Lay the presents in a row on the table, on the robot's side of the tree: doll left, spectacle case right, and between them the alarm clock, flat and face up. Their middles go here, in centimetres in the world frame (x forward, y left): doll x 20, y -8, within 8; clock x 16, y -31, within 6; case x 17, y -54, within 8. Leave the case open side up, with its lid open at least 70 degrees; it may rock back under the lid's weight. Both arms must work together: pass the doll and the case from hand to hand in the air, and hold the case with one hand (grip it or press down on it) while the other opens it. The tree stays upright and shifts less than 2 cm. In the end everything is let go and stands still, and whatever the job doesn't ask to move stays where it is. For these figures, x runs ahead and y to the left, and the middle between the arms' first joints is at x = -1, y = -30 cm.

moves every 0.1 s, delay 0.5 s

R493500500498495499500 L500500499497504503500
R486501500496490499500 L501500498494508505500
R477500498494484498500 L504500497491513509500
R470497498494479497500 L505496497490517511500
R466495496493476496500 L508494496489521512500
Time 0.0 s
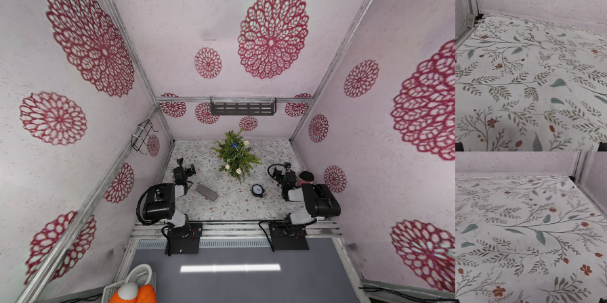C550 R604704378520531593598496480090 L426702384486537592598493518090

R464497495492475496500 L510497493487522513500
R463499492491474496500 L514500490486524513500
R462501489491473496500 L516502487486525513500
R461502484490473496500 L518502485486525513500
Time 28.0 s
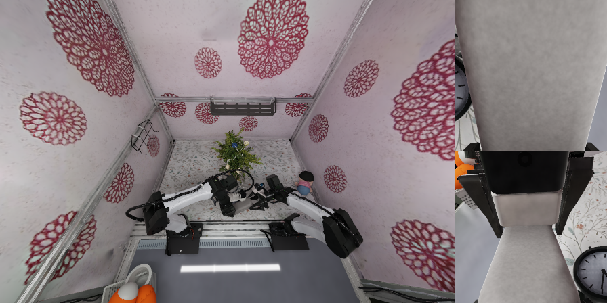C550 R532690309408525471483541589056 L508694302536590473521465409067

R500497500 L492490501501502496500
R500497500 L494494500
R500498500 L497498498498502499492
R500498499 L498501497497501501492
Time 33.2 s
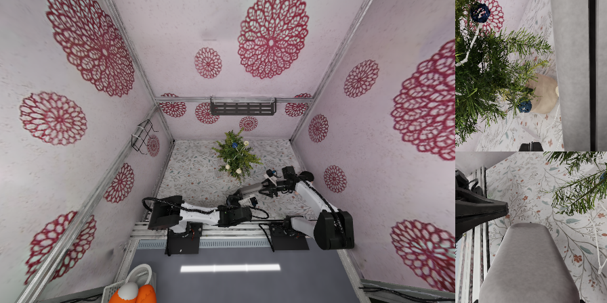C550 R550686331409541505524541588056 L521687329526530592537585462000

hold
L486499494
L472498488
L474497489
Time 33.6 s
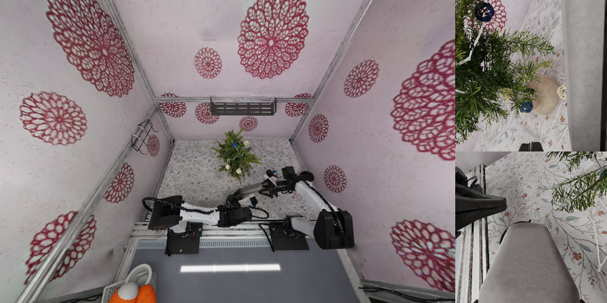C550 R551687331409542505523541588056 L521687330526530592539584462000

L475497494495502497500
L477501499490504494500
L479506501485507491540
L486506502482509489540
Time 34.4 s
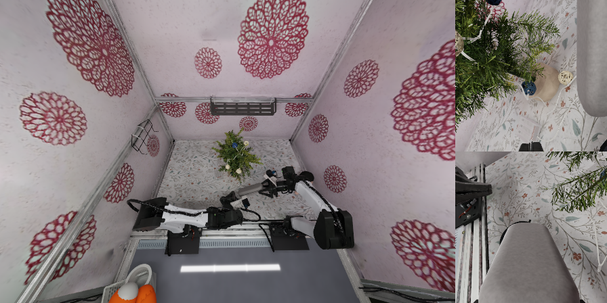C550 R551687331409542505523541588056 L509685326532533589544578455015

L507507490482519486508
L509504488482520485500
L511502485483521485500
L512499483484522484500
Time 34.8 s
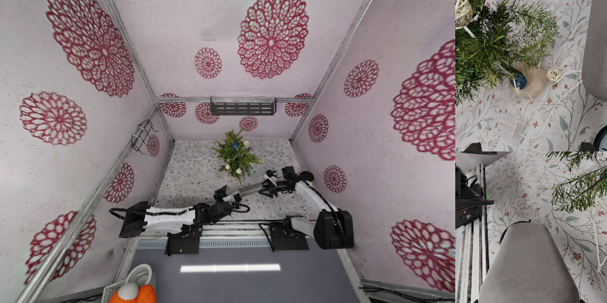C550 R551687331409542505523541588056 L505686328544542580550562440082

R494498496502499503490 L512497482485523484500
R489496493504497505490 L511496481485523483500
R485494489505496507490 L511493480485524483500
R482493487506495509490 L510492478485525483500
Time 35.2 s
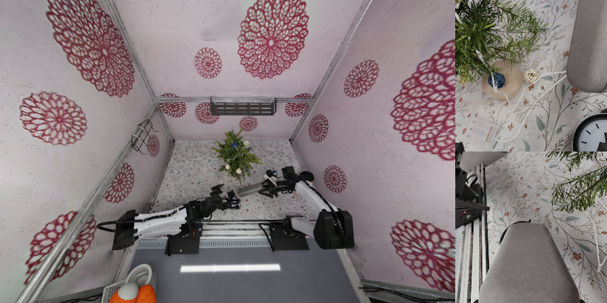C550 R551687331409542505523541588056 L503688327558547566550544425089

R481492487506495510490 L508491478486525483500
R481491489506495510490 L506490477486526482500
R481490490506495511490 L503489478486526482500
R482489491506495511490 L501487478485525481500
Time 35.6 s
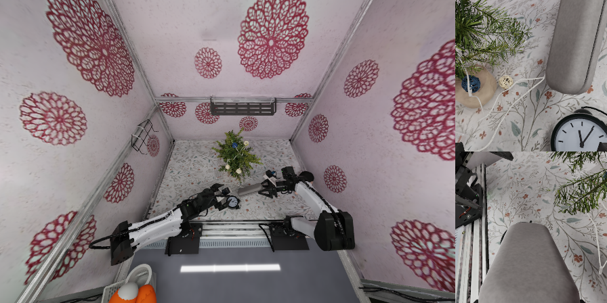C550 R549686329408540504521539590056 L502688326573546550544525413089

R483490492506495510490 L500485479486524482500
R485489494507495510490 L499487480487522483500
R487490495507496509490 L499487483489520485500
R491492497505498506490 L500488485494516488500
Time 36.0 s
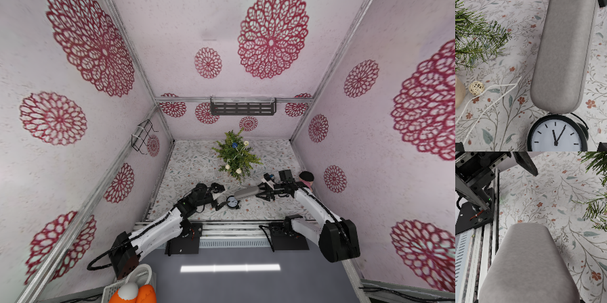C550 R543685325406533501513535593056 L501688324586541532533505406089

R492492497505498505490 L499488487496514489500
R492492497505498505490 L497488490496512490500
R492494495505497505490 L495489493495510489500
R491495495505497506490 L494490494494510490500
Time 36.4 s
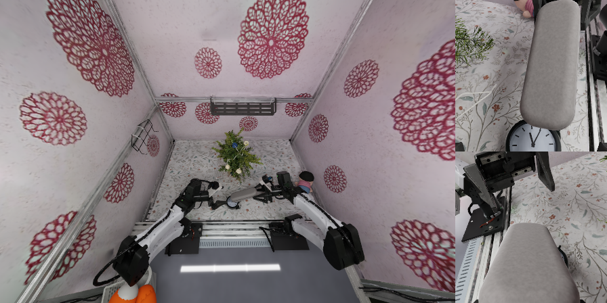C550 R539684322403526497506533594056 L499686322594532515520487403089

R493494496506498505490 L495490493495510490500
R495494498505499504490 L497490493497509492500
R497494499505500503490 L500491493500508494500
R498496500504500503490 L501492493501506495500
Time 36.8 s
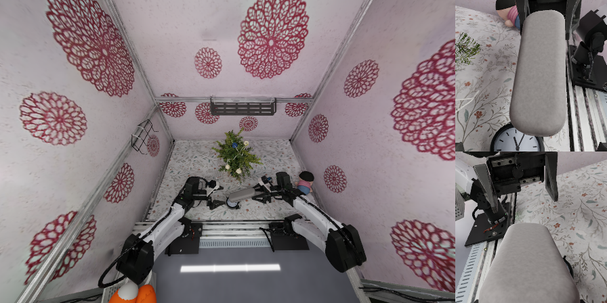C550 R537683321403523495503531595056 L498685321597525506512479403089

R498498499504500502490 L500493495501505496500
R499498499504500502490 L500494496501504497500
R499499499503500501490 L500496496501504497500
R499499499503500501490 L500496498501502498500
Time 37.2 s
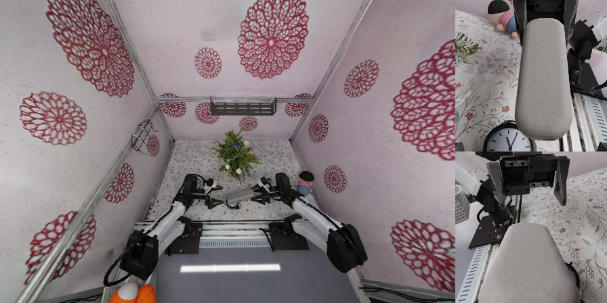C550 R535682320402520494500530596056 L496684320598520501507473404089

L500497499
hold
hold
hold
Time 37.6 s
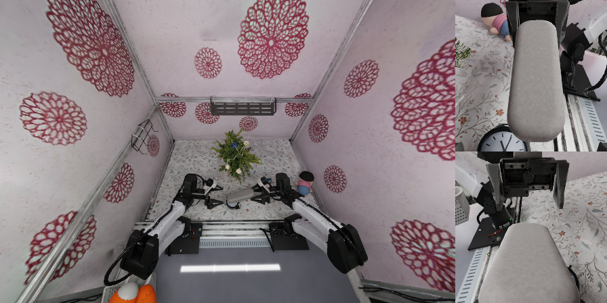C550 R535681320402519494500528596056 L497683319598518498503473404089

hold
hold
L511504500
L520506499
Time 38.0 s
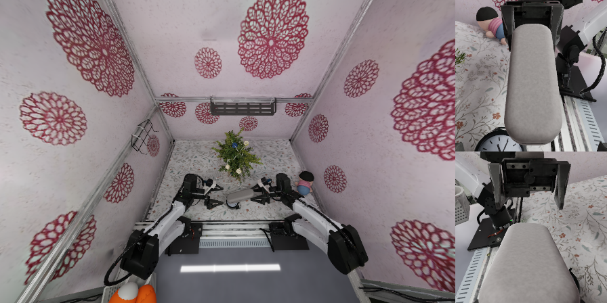C550 R535681320402518494499526597056 L497682319599516497501474403089

L525507499
L522504503501497501500
L518500507503495500500
L515499508503495500500
L513500506502495500500
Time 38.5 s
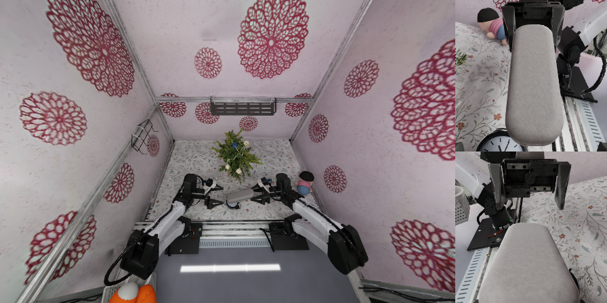C550 R535681320402518494499526597056 L499683318599516495500474403089

L512501506501496500500
L511501505501496500500
L510501504501497500500
L510501504501497500500
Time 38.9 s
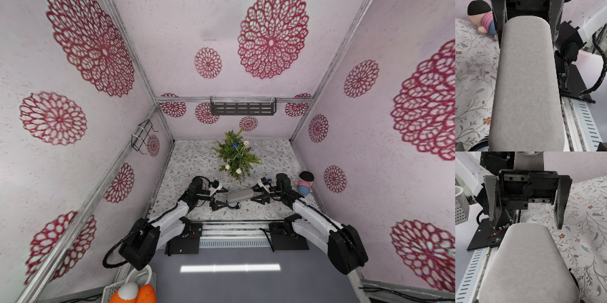C550 R535681320402518495499526597056 L505685317598518494499473404089

L508500503501497500500
L506500503501497500500
L504499503501497500500
L503499503
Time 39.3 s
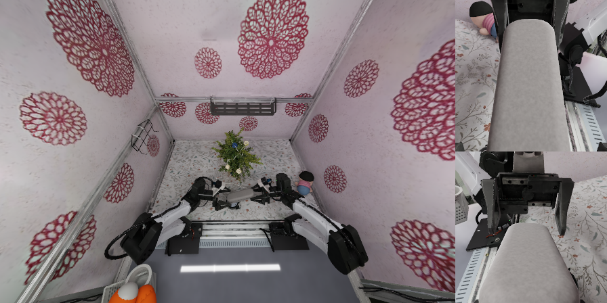C550 R535681320402518495500526597056 L508686318598518496501473404089

L502500502
L502500502501498500492
L501500501501499500492
L501500501501499500484
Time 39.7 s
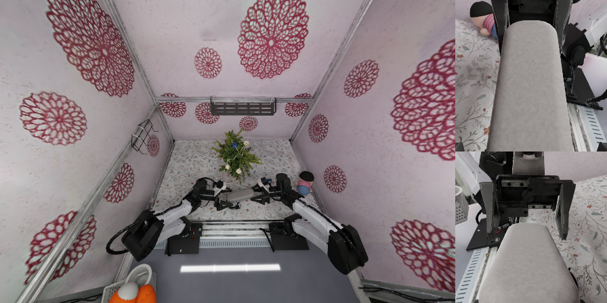C550 R535681320402518495500526596056 L510686318598518497501473404089

L500501500500500500484
L500501500500500500484
L500501500500500500484
L500501500500500500484
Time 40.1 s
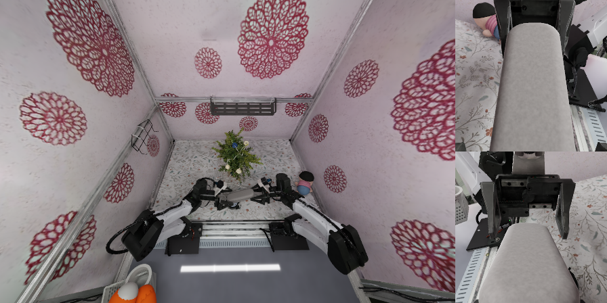C550 R535681320402518495500526596056 L510686318598518498503474403082

L500500500500500500484
L500500500500500500484
L500500500500500500492
L500500500500500500492
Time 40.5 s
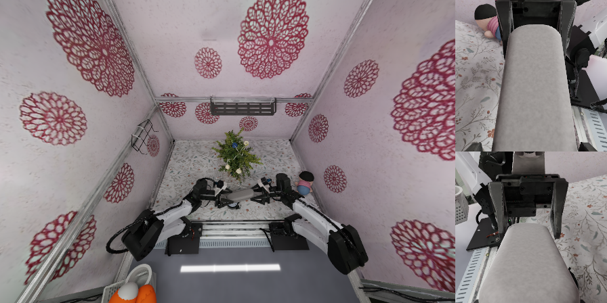C550 R535681320402519495500526596056 L510686319598518498503474403058

L500500500500500500492
hold
hold
hold
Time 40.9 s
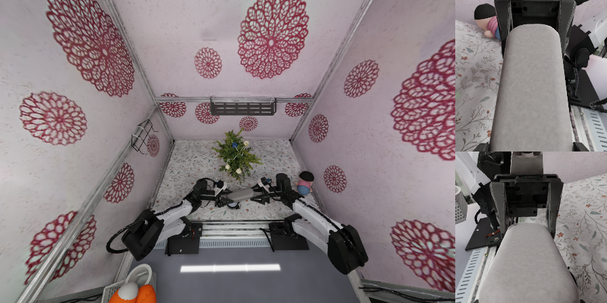C550 R535681320402519495500526596056 L510686319598518498503474403055

R501498496503498502490 L499497497496501500490
R501498493507496503490 L499494494492502500490
R501497489512494504490 L499490490486503501490
R502496487516492505490 L499486486482504501490
R502494485519491507490 L499483484478506501490
R502495483521490508490 L499482483475506501490
R502494482523490508490 L499481482473506501490
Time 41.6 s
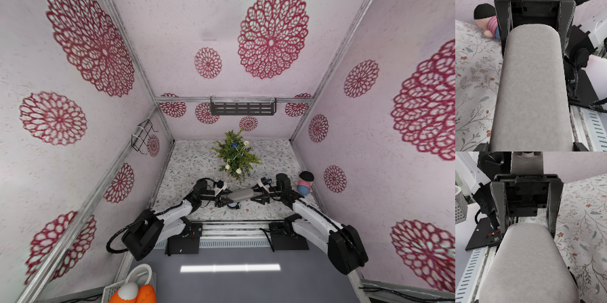C550 R535681320402518495500526597056 L510686318598518497502472404055

R502493482524490508490 L499479481473506501490
R502493482524490509490 L500479482473505501490
R502493482524490509490 L500480483472505501490
R502494483524490509490 L500481484473504501490
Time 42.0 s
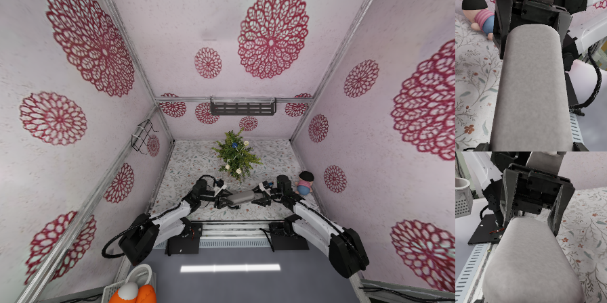C550 R535681315402515490492512599056 L510682314598517491499456410055

R502493485522492508490 L500481485475503500490
R501494488518493507490 L501485488480502500490
R501495490516495506490 L501487491482502500490
R500496492514495505490 L500490492485501500490
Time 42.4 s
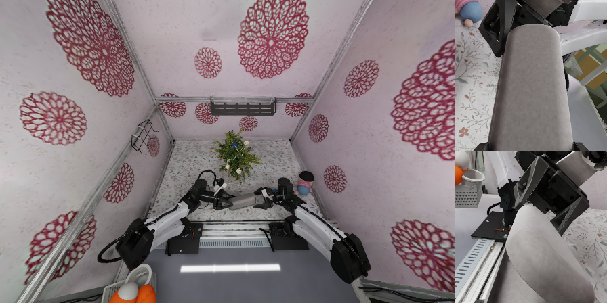C550 R536680310402510484483491598056 L510678308597514482495435424055

R500496493513496505490 L500491492486501500490
R500497494511496504490 L500493494489501500490
R500497494511497504490 L501494494489501500490
R500497494511497504490 L501494493489501500490
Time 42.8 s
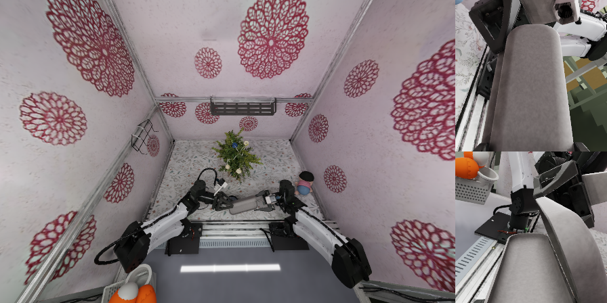C550 R537678306403507479478472594056 L510673304597509476493421440055

R500498494509497504490 L500495494491500500490
R499498497507498503490 L500496496494500500490
R499498499505499502490 L500497499496500500490
R499498500
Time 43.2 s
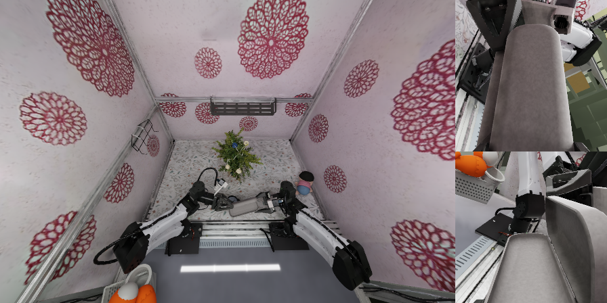C550 R537678304403506476476463590056 L510671302596506474492414449055

hold
hold
hold
hold
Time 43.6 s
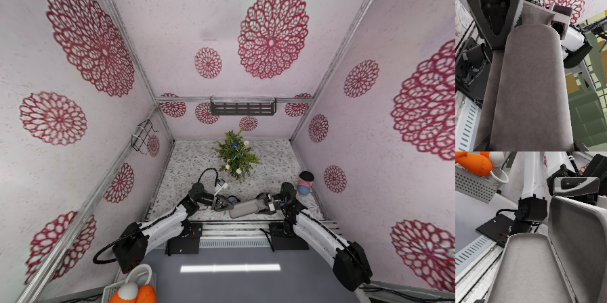C550 R537677302404505474475456586056 L510670301596504473491411456055

L500500501501499500522
L500500501501499500522
L500501501501499500516
R500500503
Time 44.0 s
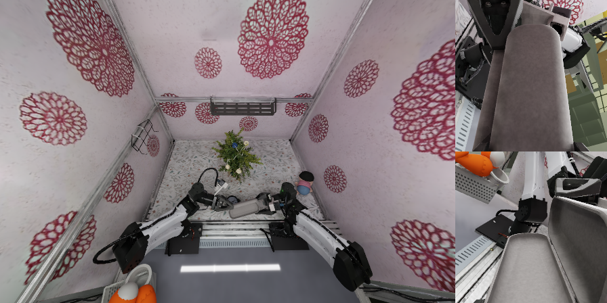C550 R537677302404505474475455586056 L510670301596504472491410457055

R500500504
R500501503
R500501503 L488503496
R500500503 L476505494
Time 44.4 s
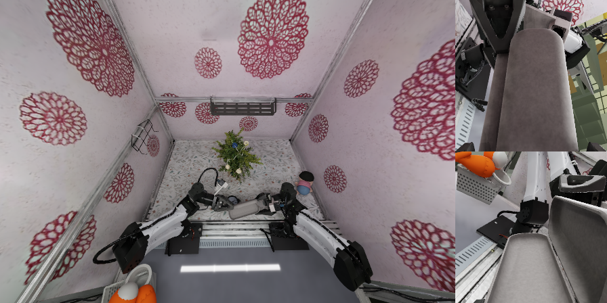C550 R537677301404504473474454585056 L510670301596504473492410457075

R500500502 L466508492
L463509490498503501500
R502505506494503497490 L475510488496505503500
R503509509490504494490 L487509488495507503500
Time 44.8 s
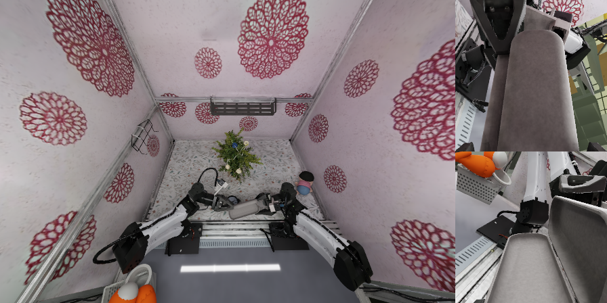C550 R537677301404504473474454585056 L510670301596504474492411456075

R505512513484506491490 L496508490495507503500
R507512515481507490490 L498504493497505502500
R510513515479509490490 L499503495498504501500
R512514513478511490490 L499501496498503501500
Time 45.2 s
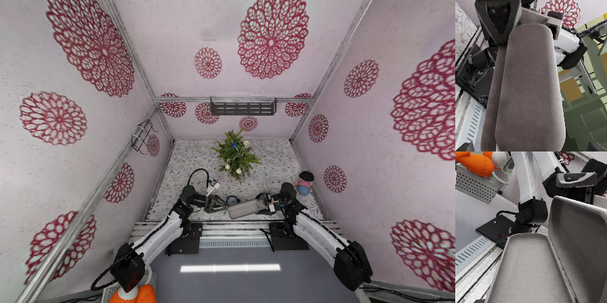C550 R537677302404505474474455585056 L499670301598502479492413451075

R515513512478512490490 L499499497
R517511512479512491490
R519512512479513492490 L500498500
R521515510479513493490 L500497500
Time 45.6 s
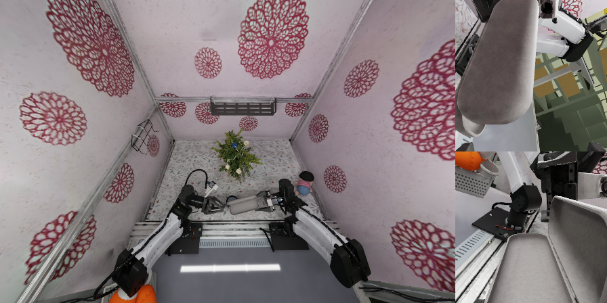C550 R539681308402510482480471594056 L498672299597504475492411454075

R524517506479514494490 L501497501
R525515506481514495490 L501496501
R527514504482515497490 L500496501
R527513503483515498490 L500497502
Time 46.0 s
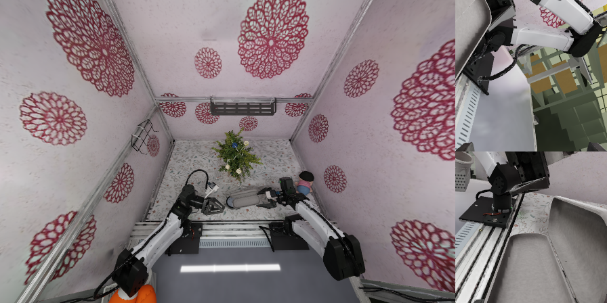C550 R544685316402518496494493600056 L498673298596504473492410456075

R530511503483516500490
R532508503484516501490
R534505504486517503490
R535502503488517504490
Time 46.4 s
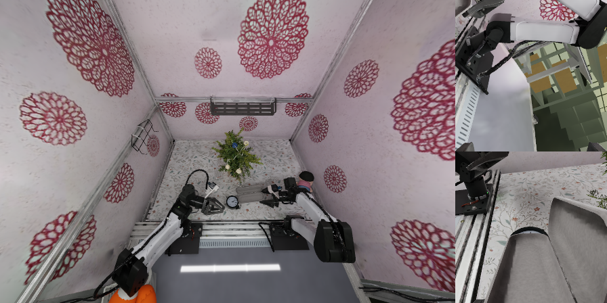C550 R553693322404527511514512598056 L498672298596504473491411456075

R522498499491511504490
R522497499493511505490
R524499499494512506490
R525499501493513508490
